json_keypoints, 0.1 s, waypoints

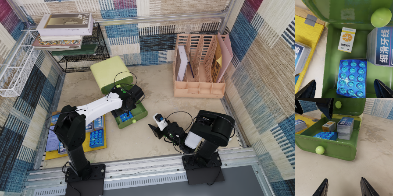R 224 -75 68, 73 60 -33, 64 -77 0, 49. L 308 104 114, 38 28 -88, 46 -88 -8, 90. Camera -150 -21 901, 55 -3 -84, -10 -100 -2
{"right": {"points": [136.1, -146.7, 106.7, 201.5, -47.8, 67.7, 245.6, -101.3, 67.7]}, "left": {"points": [262.1, 71.0, 219.5, 333.4, 55.5, 109.4, 282.7, 152.9, 118.0]}}

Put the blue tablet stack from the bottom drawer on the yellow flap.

{"right": {"points": [136.5, -146.6, 106.3, 202.1, -47.9, 67.0, 246.4, -101.6, 67.4]}, "left": {"points": [266.5, 54.6, 222.8, 337.1, 29.2, 114.1, 289.9, 128.9, 116.2]}}
